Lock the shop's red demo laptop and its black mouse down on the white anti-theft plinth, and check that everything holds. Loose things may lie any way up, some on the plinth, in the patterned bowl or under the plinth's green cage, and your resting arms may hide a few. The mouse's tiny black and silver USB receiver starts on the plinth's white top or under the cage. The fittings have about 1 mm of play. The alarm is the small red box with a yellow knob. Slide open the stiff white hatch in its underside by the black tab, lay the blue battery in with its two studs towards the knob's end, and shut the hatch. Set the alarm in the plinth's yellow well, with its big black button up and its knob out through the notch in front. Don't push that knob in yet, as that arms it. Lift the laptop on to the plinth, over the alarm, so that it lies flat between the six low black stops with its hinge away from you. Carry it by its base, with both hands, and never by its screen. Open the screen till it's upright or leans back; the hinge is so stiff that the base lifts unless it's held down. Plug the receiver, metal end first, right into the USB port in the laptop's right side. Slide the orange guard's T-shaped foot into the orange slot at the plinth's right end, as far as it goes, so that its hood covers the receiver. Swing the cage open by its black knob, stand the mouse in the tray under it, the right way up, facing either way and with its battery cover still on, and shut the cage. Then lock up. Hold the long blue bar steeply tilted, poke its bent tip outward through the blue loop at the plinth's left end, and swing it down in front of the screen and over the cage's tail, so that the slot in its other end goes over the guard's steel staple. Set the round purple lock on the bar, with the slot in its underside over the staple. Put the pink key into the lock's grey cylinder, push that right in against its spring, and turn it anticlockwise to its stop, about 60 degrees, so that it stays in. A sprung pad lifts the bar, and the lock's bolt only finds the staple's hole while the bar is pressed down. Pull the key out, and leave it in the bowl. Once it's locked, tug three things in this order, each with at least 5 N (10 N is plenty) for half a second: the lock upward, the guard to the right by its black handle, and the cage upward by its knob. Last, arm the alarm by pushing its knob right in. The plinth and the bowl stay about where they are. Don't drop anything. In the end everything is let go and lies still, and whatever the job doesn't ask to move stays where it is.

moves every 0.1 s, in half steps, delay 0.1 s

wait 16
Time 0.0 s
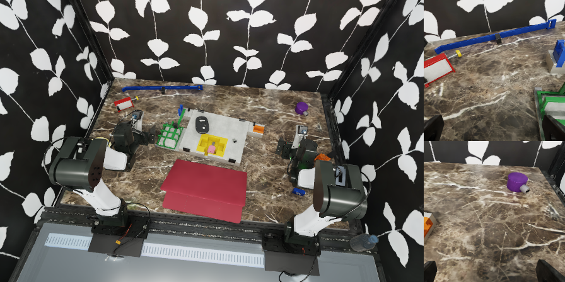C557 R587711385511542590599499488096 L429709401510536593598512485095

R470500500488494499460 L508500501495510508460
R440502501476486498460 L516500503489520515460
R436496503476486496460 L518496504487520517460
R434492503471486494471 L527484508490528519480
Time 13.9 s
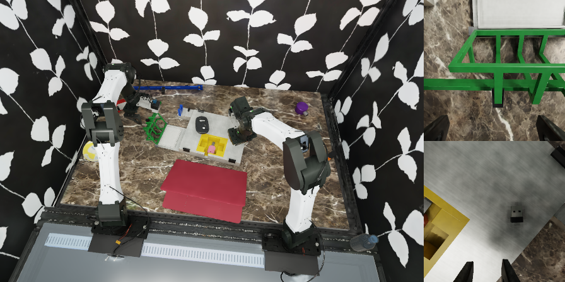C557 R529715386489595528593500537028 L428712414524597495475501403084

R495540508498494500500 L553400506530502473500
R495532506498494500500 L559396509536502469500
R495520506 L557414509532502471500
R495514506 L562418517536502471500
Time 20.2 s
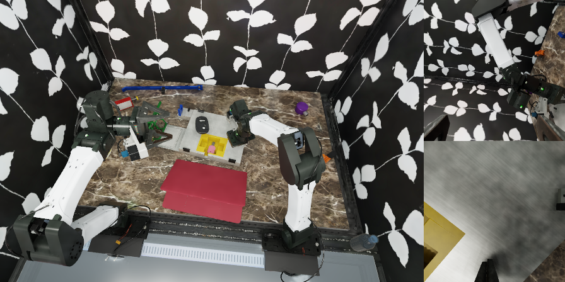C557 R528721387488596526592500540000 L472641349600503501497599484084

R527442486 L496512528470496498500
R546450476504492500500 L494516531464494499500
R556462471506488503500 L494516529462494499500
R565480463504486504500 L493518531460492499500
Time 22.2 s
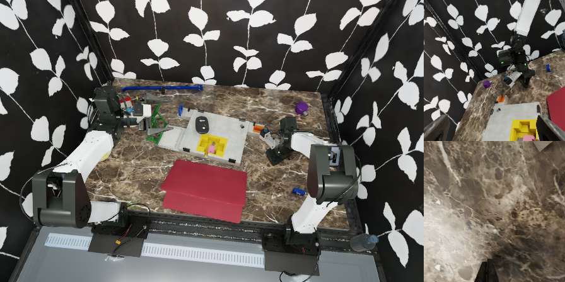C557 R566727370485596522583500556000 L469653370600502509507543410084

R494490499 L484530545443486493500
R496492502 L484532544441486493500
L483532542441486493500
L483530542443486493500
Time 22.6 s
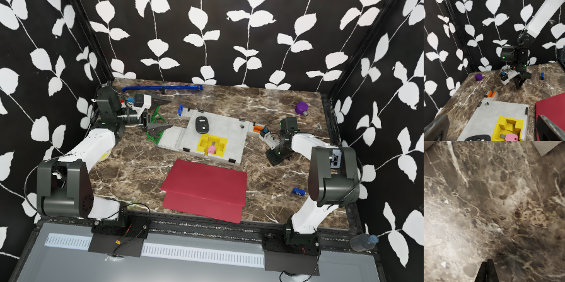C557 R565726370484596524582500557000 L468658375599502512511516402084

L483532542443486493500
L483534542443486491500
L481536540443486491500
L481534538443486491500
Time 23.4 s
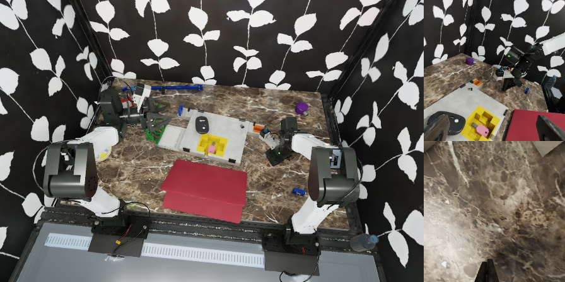C557 R565726370483596524582500557000 L465667384598502518517462409084

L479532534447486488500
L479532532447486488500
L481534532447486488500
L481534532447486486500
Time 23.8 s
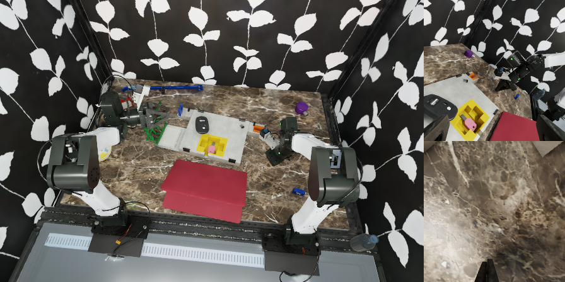C557 R565726370483596524582500557000 L463672388598502520517438423084

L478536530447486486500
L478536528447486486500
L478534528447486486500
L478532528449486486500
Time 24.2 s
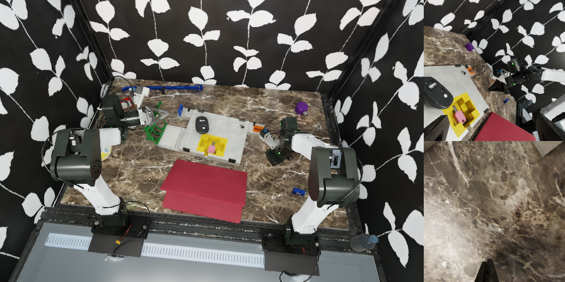C557 R565726370483596524582500557000 L461677390597502523515419443084

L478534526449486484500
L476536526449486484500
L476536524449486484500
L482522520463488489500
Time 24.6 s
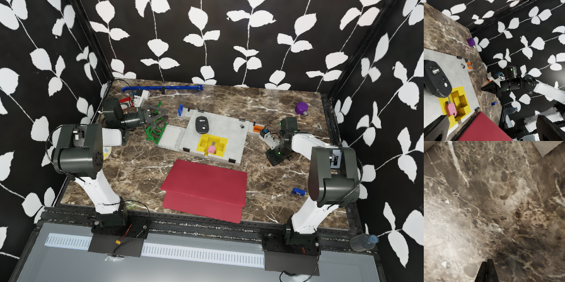C557 R565726370483596524582500557000 L459682393597502526511406467084

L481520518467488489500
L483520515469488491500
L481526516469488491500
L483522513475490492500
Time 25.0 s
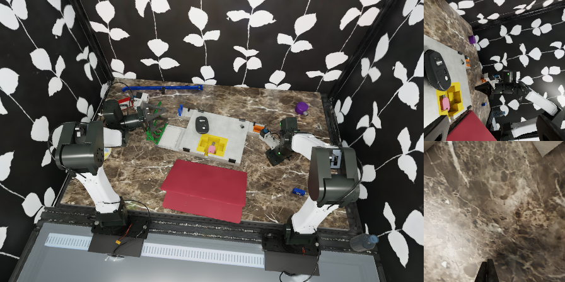C557 R565726370483596524582500557000 L458684394596501528507402482084

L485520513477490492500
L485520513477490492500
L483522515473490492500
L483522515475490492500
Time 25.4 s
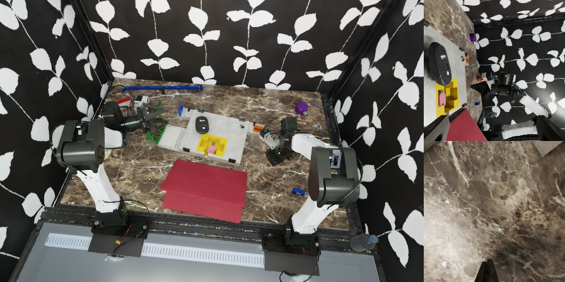C557 R565726370483596524582500557000 L457686394596501528503400494084

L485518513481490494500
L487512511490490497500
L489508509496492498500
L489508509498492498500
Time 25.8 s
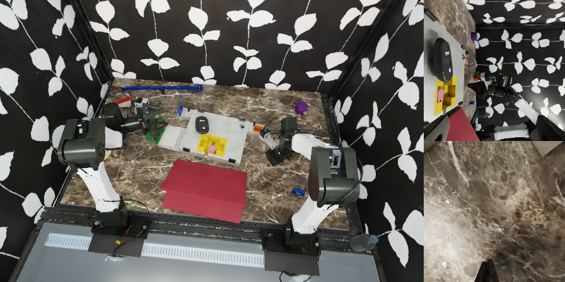C557 R565726370483596524582500557000 L457688395596501529501400501084

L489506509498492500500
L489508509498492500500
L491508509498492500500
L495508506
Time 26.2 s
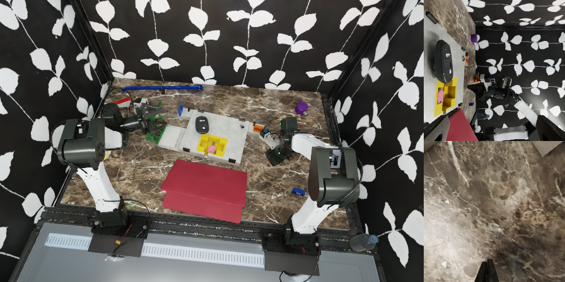C557 R565726370483596524582500557000 L455688396595501532501400501084

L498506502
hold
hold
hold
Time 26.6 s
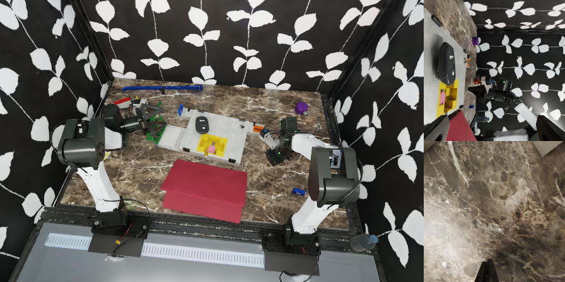C557 R565726370483596524582500557000 L455689396594501533501400502084

hold
R485476517500504500527
R471450533500506500527
R457444558500508500519
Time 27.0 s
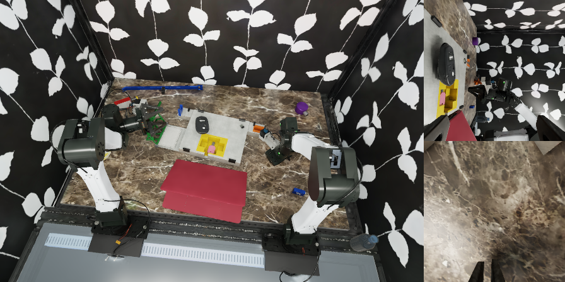C557 R564724370484596523583501556026 L455689396594501533501400502084

R450450574502512500500
R457480562496514500500
R460500553490516499500
R460502555490518499500
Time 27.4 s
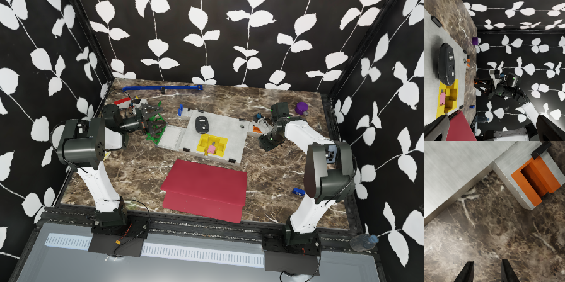C557 R555716382484595527584499554027 L455689396594501533501400502084

R461496559494516499500
R457490564496516500500
R459494562496516498500
R463496559494516499500
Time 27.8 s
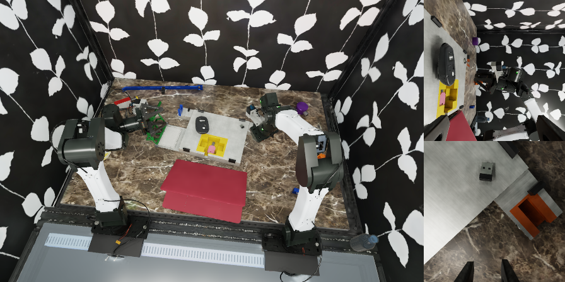C557 R548713392485595528587500549027 L455689396594501533501400502084

R475504538494512499500
R482508530494512499500
R484510525494510499500
R481508532496508498500
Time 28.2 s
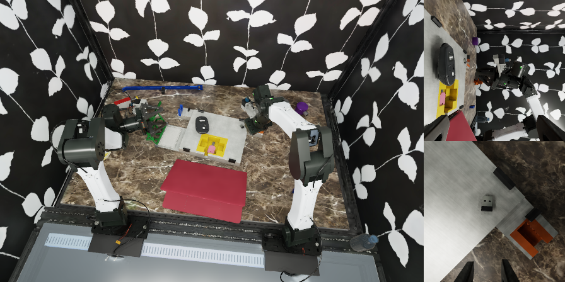C557 R544711397486595527589501545027 L455689396594501533501400502084

R481508532496508498500
R484508525496506498500
R488510523496506498500
R490512521496506498500
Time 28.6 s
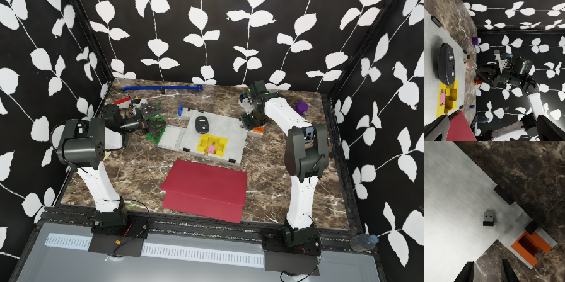C557 R541710401486595527590501544027 L455689396594501533501400502084

R488512521498506496500
R486514521498506496500
R490514519
R493514515
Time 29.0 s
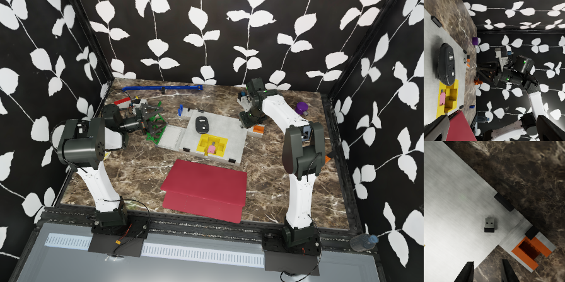C557 R539709403487595527591501542027 L455689396594501533501400502084

R499516512
R499516510
R499516512
R499516512
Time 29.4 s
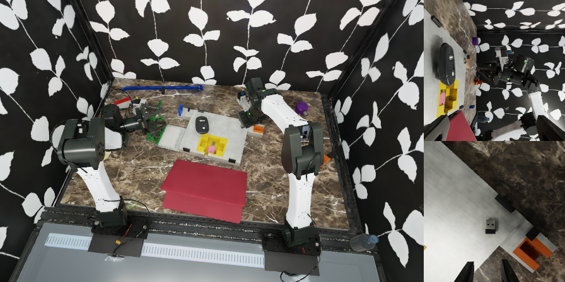C557 R539709403487595527591501541027 L455689396594501533501400502084

R499514510
R499508506
R498500504
R498496502
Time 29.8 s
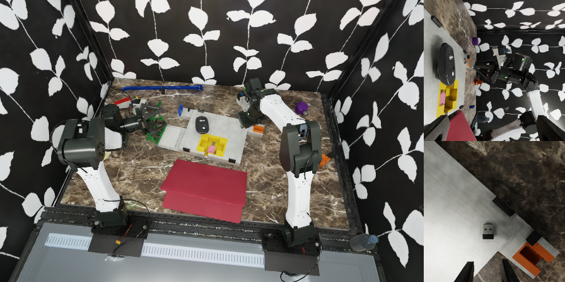C557 R539711404488596526591500541027 L455689396594501533501400502084

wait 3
R496514504500498500500
R495528508
R495532508
R495538508500496500500
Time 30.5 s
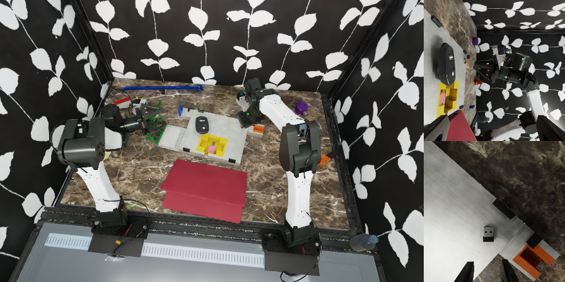C557 R538713405488596526591500541027 L455689396594501533501400502084

R497534506
R498534504
R498536500
R498538498496494498500
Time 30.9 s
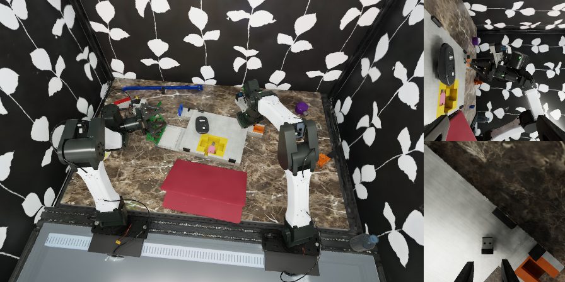C557 R538715407488595528591500541027 L455689396594501533501400502084

R500534496496494498500
R500532496496494498500
R498528496
R498524496
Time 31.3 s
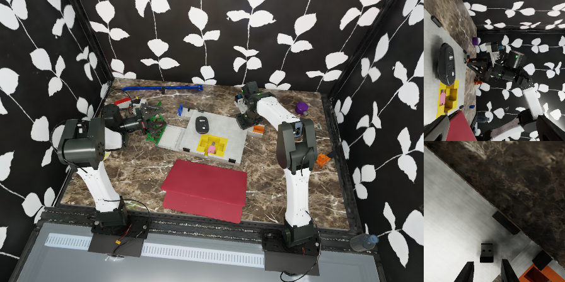C557 R538718407488596527591500542027 L455689396594501533501400502084

R500522494
R499520492
R499518492
R501518492
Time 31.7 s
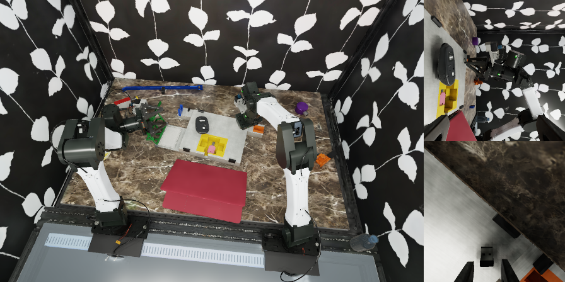C557 R538719407488595527591499542027 L455689396594501533501400502084

R501520490
R501518492
R501514494
R500504498
hold
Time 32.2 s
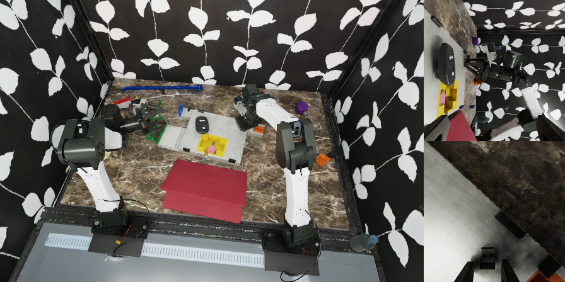C557 R538721406488596526590499543027 L455689396594501533501400502084

hold
hold
R500500500500500500473
R500500500500500500473
R500500498500500500489
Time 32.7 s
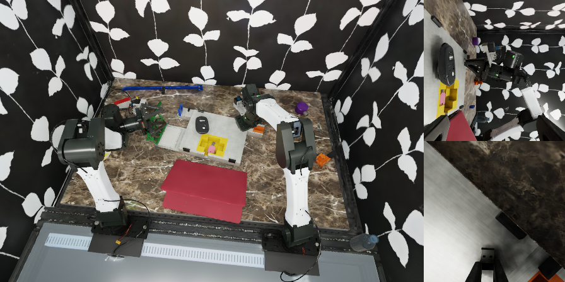C557 R538721407488596526590500544012 L455689396594501533501400502084

R502500500500500500488
R502500500500500500488
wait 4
R515472483
R529442467500498500490
R544450444498494500490
R555458433502492500490
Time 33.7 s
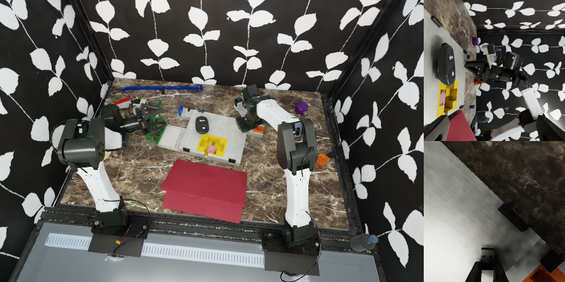C557 R540720402489597523589499545013 L455689396594501533501400502084

R557468433506492503490
R533468463508492505490
R526470474513492507490
R528474474515490507490
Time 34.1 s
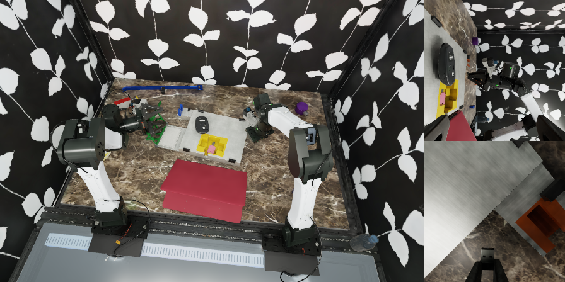C557 R549721391490597520588500547013 L455689396594501533501400502084

R540480451513488507490
R530472473513492507490
R528470478515490507490
R526474476515490507490
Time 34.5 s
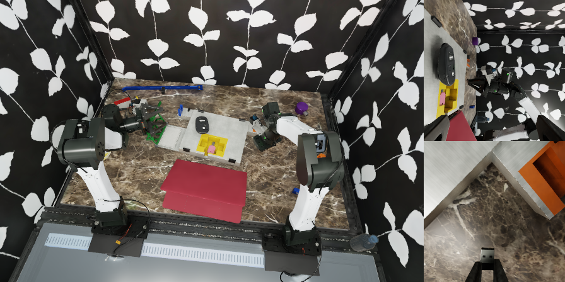C557 R555722382489597520586500550013 L455689396594501533501400502084

R533480459511488507490
R530478469510490505490
R519482484512492505490
R509490491512492505490
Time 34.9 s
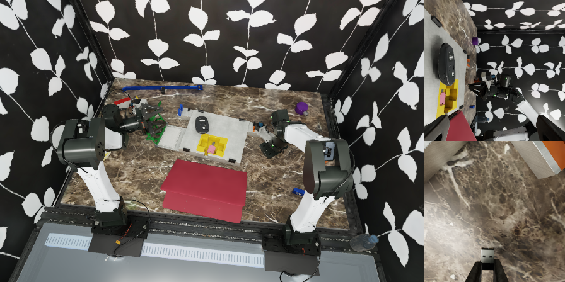C557 R562724374488597519585500553013 L455689396594501533501400502084

R507494493511494507490
R508492499511496507490
R506486505513496507490
R503482508512496505490
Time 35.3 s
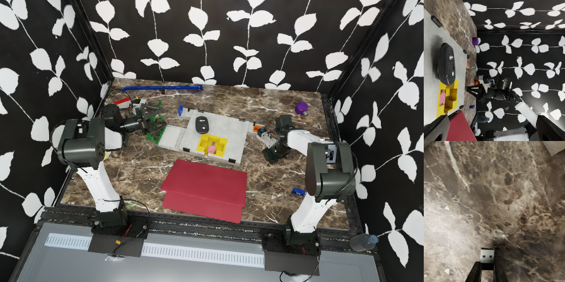C557 R564728370487597519583501555013 L455689396594501533501400502084

R500482506510496505490
R502482506510498505490
R504484504510498505490
R502482506510498505490
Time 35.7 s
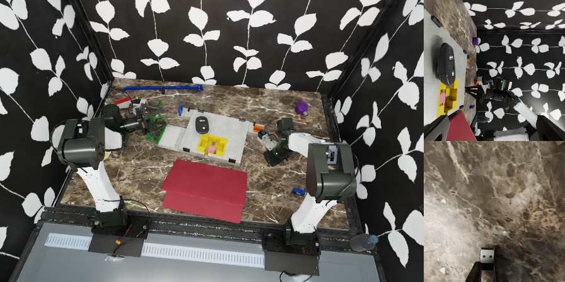C557 R565729369487597520583500556013 L455689396594501533501400502084

R499478510508498505490
R497478510508500505490
R497478510506500505490
R497478510506500505490
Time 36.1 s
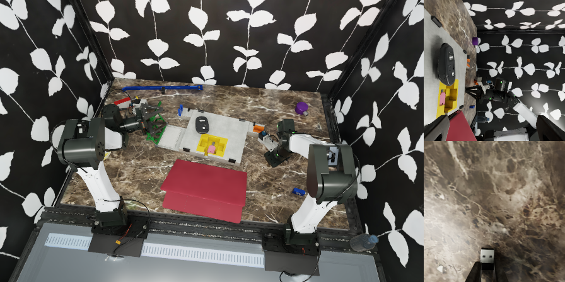C557 R565729369486597521582499557013 L455689396594501533501400502084

R497478510506500505490
R497478510506500505490
R497482508504500504490
R497488506
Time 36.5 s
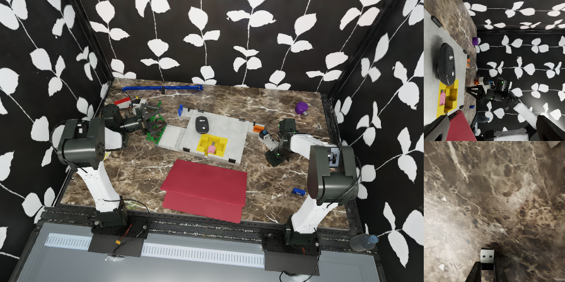C557 R565727369484596523582500557012 L455689396594501533501400502084

R498494504
R498496504
R500496504
hold
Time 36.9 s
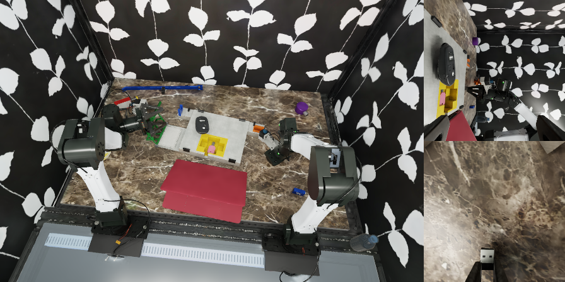C557 R565727370484596523582500557012 L455689396594501533501400502084

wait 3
R500506502
R500512502
R500518502
R500522502
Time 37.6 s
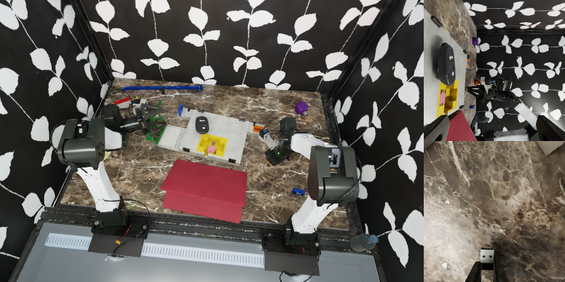C557 R565726370484596524582500557012 L455689396594501533501400502084

R500524500
R500524496
R499524492
R501524490
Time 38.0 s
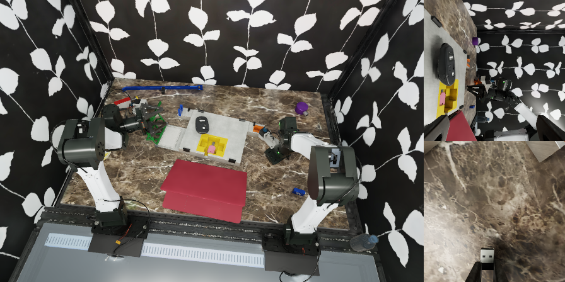C557 R565726371484595526582499557012 L455689396594501533501400502084

R501524488
R501524488
R501522488
R499516492
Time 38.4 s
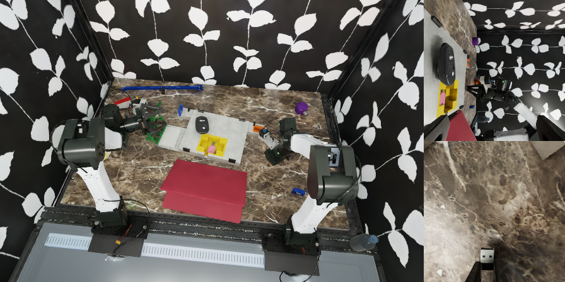C557 R565728370484596524582500557012 L455689396594501533501400502084

R500506496
hold
hold
hold
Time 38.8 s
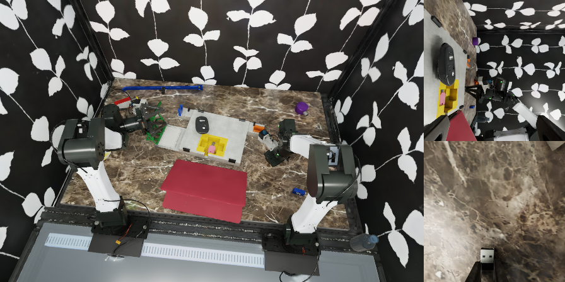C557 R565729370484596523582500557012 L455689396594501533501400502084

hold
R500500500502500500515
R500500500502500500514
R500498500500500500512
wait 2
